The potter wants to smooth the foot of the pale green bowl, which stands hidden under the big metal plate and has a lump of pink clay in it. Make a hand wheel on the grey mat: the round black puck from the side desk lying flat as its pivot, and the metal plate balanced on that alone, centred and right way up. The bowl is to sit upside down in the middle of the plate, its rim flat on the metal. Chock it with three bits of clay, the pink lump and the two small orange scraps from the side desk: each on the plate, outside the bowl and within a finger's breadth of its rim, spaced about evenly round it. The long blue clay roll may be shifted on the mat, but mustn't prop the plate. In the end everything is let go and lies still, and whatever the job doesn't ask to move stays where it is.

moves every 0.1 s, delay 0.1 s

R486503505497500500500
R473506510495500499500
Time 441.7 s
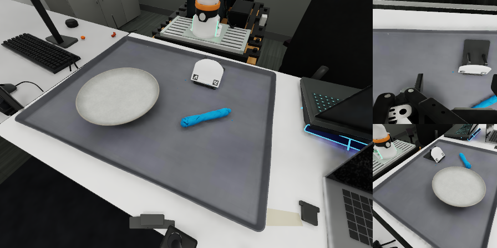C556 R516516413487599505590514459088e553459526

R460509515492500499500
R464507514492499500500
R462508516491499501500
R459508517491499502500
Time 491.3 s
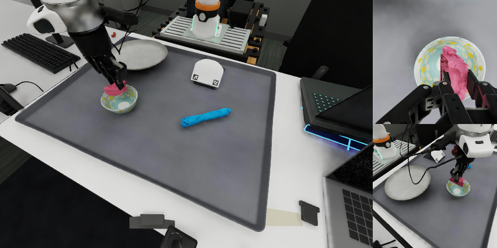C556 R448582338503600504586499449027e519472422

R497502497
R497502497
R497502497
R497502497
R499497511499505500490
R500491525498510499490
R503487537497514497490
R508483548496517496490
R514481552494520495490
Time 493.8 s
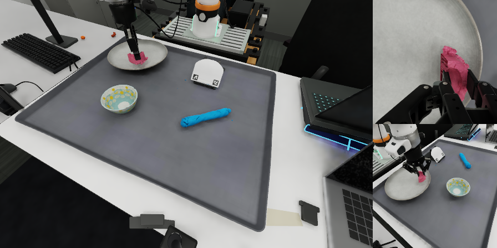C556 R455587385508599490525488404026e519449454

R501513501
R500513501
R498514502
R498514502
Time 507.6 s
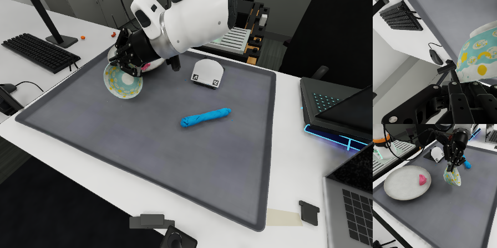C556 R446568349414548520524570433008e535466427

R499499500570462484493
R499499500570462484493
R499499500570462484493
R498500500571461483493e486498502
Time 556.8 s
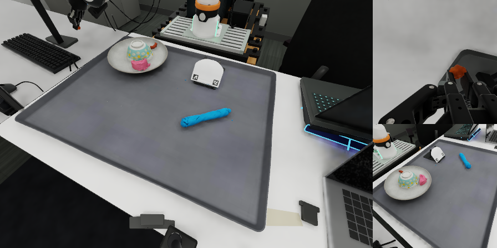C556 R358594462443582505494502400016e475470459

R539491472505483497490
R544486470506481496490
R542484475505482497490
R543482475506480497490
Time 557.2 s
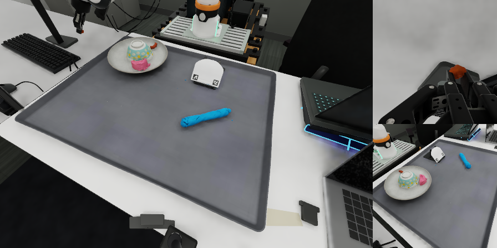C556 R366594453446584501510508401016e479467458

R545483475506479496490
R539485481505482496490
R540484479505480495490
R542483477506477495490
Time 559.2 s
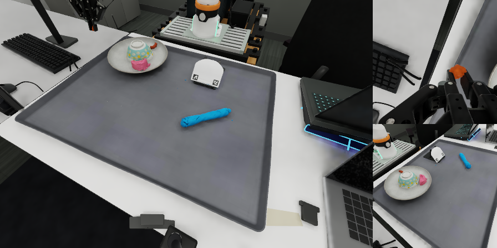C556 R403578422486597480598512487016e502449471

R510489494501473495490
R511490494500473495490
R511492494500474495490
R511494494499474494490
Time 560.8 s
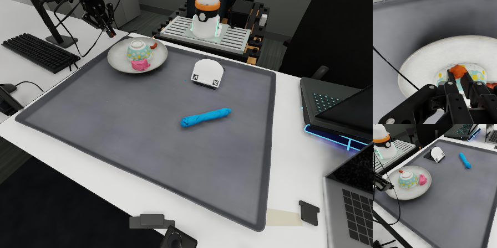C556 R427580412538591484551494586016e493454468

R513518497496481493490e476514500
R510521499498486495490e478513501
R507522502499490497490
R502517505500494498490
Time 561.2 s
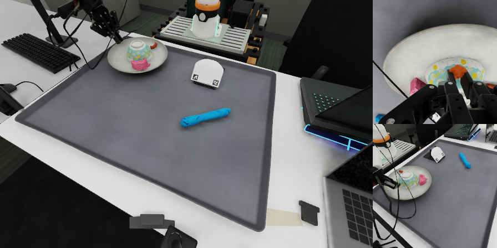C556 R433584409546588486536496593016e489456466

R498514506501496500490
R496512507
R495512506
R495512506
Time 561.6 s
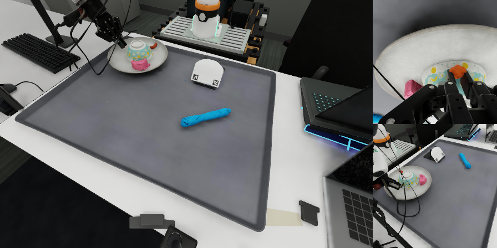C556 R436588409549586487532496595016e486458466

R495513506502500502490
R495514506502500503490
R495515506502500503490
R495512506502500503490
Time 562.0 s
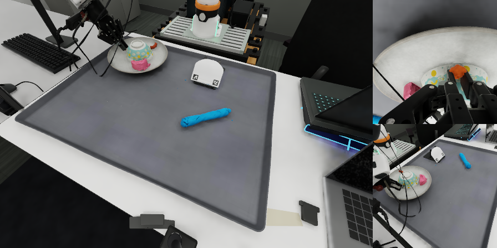C556 R436590408550586487532496595016e485459466

R495510507502500503490
R494507507502500503490
R494506507502500503490
R494505507502500503490
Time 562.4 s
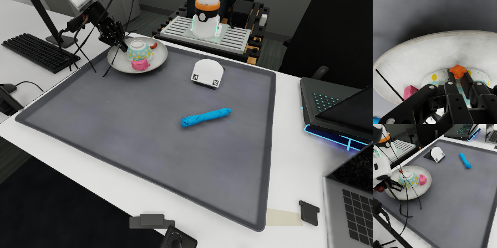C556 R436592408550586487532496595016e484460465

R494505507502500503490
R495504506502501503490
R497503505
R499501503
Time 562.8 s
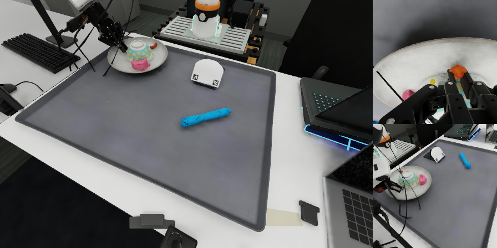C556 R435593409548587488531496595016e484460466

hold
hold
hold
hold
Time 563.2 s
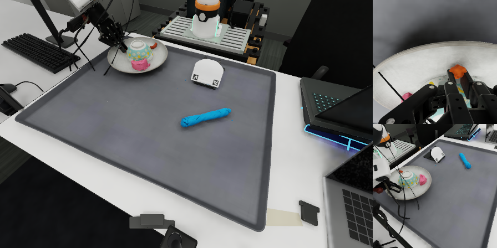C556 R435593410547587488532495595016e484460466

hold
hold
hold
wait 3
R500499501500500500519
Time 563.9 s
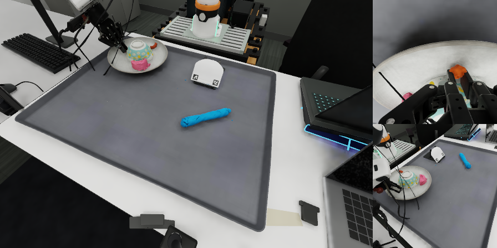C556 R435593410547587488532495594016e484460466

R501499501500500500519
R501500501500500500519
R501500501500500500509
hold
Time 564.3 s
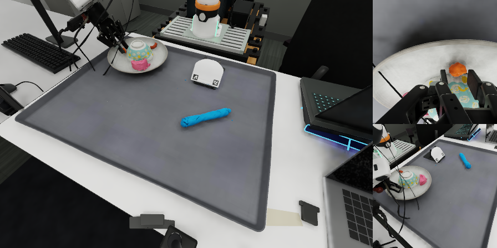C556 R435593410547588488532495595034e484460466

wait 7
R495488500
R489476501
R486463502
R486455502
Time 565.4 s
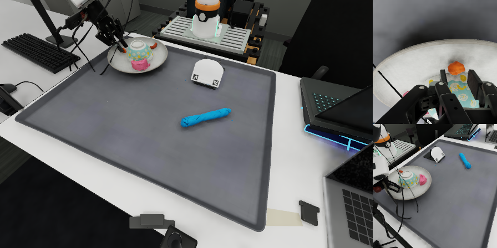C556 R433590410546588488533496594034e486458467

R489445502500499498527
R493440502500499498527
R497433501500499498540
R499428501501500498540
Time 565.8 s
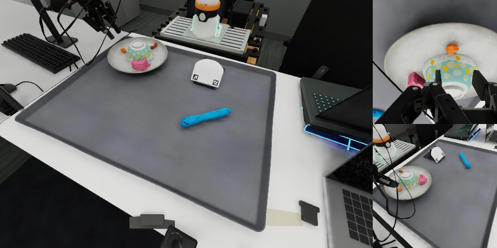C556 R430576411545588488532497595051e490455469

R501447500501500497533
R501467500501500497525
R502487500500500497516
R501498500500500496507
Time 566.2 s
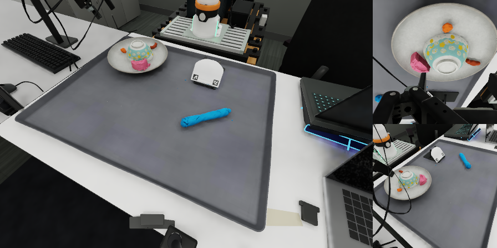C556 R429560411544589488532497595085e496452470

R501501499500500496500
R501501499500500496500
R499501498
R498500497
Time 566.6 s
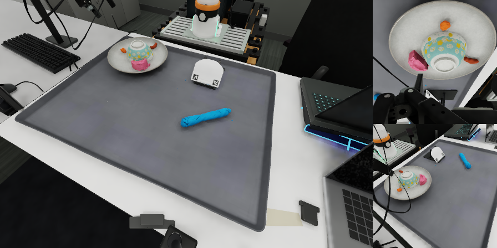C556 R430560412546588489532495595089e496452470

R497499496
R498499496
R499499497
R501499498
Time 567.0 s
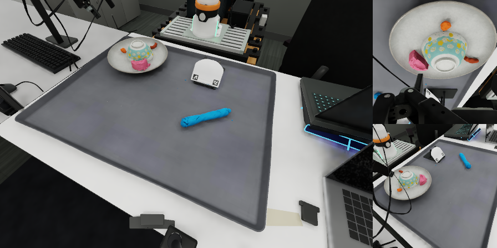C556 R429560411548587489532495595089e494452470

R501499499
hold
hold
hold
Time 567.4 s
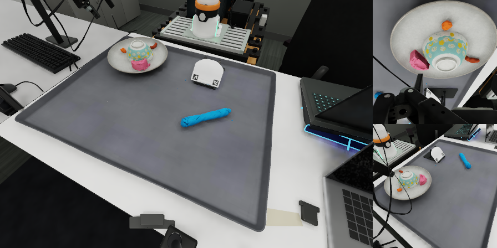C556 R429560411548587489532495595089e494453470

hold
hold
hold
hold
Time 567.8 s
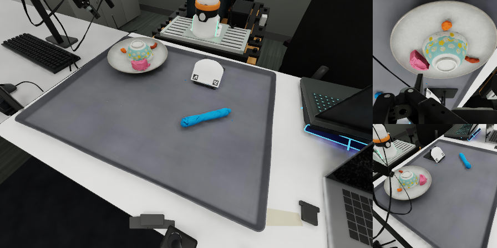C556 R429560411548587488532495595089e494453470

hold
hold
hold
hold
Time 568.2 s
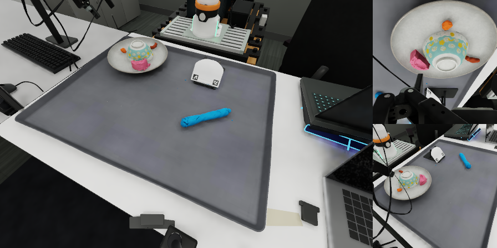C556 R429560411548587488532495595089e494453470

hold
hold
hold
hold
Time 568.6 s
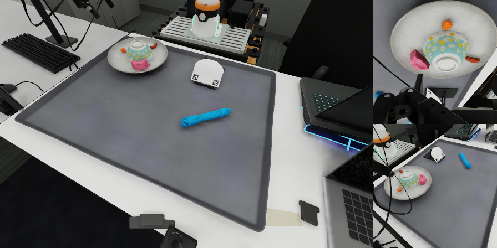C556 R429560411548587488532495595089e494453470

done
